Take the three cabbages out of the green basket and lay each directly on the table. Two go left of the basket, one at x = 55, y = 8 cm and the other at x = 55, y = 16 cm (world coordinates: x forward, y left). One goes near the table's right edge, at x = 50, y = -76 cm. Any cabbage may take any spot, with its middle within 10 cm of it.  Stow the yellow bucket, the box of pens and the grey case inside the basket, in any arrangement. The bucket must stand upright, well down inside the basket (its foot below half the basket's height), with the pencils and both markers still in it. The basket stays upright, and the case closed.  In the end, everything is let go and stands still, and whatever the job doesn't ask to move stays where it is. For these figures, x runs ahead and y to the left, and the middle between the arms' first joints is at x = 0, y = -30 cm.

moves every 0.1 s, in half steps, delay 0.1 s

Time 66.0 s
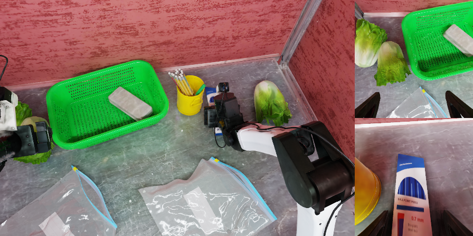C559 R534689374495563578600499507074 L404636320491577563599499515093

R491512503
R495512495
R495512493496494499500
R495514493496494499460
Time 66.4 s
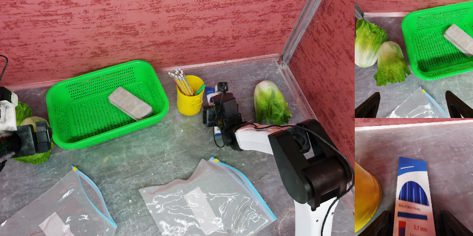C559 R533689376494562579600500507074 L404636320491577563599499515093

R495514493496494499460
R497514493498496498460
R499516494496498497460
R501516494496498497460
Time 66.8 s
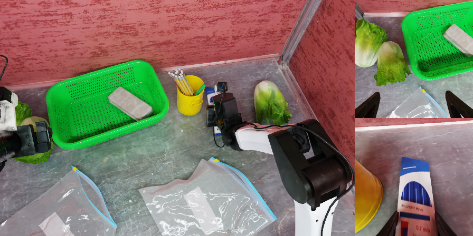C559 R533689376493561579600500509044 L404636320491577563599499515093

R501518492496498499460
R502496490
R504474490
R508444487
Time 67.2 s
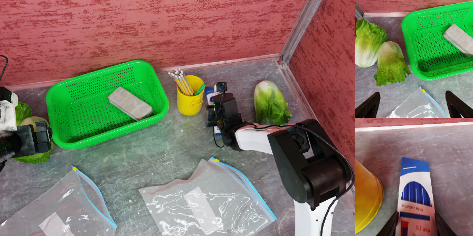C559 R532689376493561579600500509044 L404636320491577563599499515093

R510416485
R515380482
R518346489
R515306492510502502490
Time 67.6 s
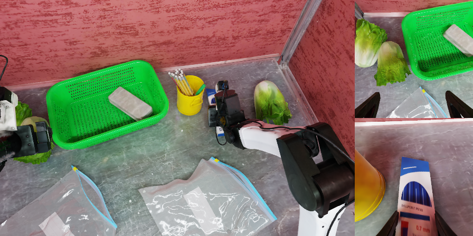C559 R534684372493566575599498511044 L404636320491577563599499515093

R514284490512500502490
R484282483510490502490
R459290475508480501490
R417318472504466499490
